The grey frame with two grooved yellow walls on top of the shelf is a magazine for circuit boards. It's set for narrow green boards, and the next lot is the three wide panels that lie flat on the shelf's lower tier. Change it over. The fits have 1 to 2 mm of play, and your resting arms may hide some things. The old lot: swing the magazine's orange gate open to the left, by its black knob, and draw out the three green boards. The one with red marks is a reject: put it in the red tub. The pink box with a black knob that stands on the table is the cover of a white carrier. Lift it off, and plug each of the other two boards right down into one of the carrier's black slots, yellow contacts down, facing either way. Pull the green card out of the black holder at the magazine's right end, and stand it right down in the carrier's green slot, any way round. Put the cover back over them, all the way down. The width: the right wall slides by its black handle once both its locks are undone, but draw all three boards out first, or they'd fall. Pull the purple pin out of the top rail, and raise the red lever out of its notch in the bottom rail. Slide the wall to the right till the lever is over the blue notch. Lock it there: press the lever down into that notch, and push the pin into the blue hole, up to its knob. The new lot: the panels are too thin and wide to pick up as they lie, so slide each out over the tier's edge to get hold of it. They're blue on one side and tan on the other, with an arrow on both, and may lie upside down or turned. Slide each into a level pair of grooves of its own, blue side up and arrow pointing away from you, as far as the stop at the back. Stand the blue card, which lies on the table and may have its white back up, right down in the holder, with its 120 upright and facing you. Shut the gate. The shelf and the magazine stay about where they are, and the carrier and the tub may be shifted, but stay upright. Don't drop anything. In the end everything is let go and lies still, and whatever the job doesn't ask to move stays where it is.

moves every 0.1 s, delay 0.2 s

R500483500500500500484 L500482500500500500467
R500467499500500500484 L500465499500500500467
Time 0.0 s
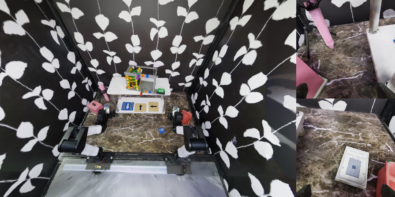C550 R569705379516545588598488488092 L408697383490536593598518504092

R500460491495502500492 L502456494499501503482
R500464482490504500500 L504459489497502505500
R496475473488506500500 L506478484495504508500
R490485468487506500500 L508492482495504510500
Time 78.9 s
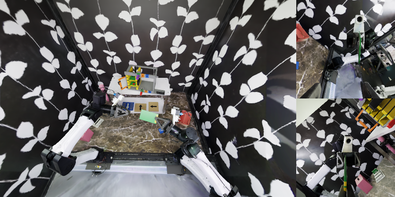C550 R512624320417476550516576563003 L473630332598509485496425433056

L518475494503509495500
L514480495503506496500
L512484495503504497500
L510488494503502497500
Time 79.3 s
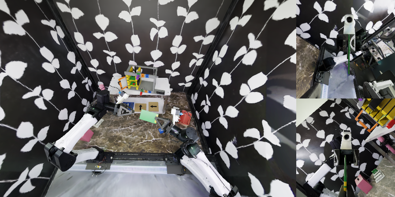C550 R512624320417476550516576563003 L479626330597505475487424436056

L510490495503501498500
L509492497503500498500
L510495498502500499500
L509496499
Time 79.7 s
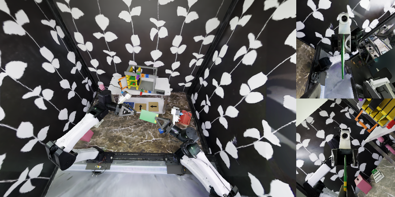C550 R512624320417476550516575564003 L482624328595504470484424437056

L507496501
L505496503502498499500
L503496503502498499500
L503495503503498499500
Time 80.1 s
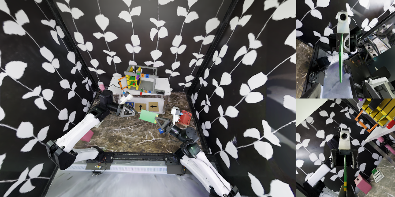C550 R512624320417476550516575564003 L484624327595504469483423438056

L503495502503499498500
L502495502503499498500
L502495502503499498500
L501497501
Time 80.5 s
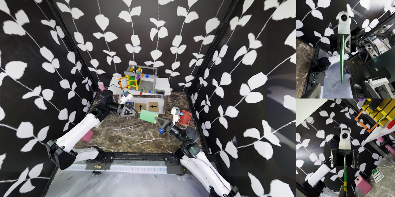C550 R512624320417475550516575564003 L485624327595504470483423438056

hold
hold
hold
hold
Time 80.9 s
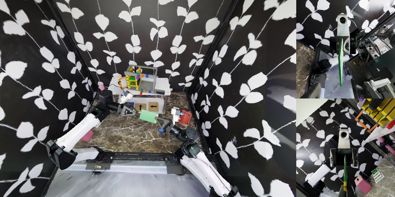C550 R512624320417475550516575564003 L485623327596503471483425436056

hold
L508505495499499500500
L515509491499499499500
L515508491
L513501494501497497500
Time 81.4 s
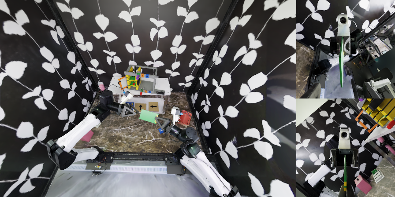C550 R512624320417475550516575564003 L487625327595503470483424437056

L511496496502496496500
L510496495502496496500
L509496496502497497500
L505494499502497497500
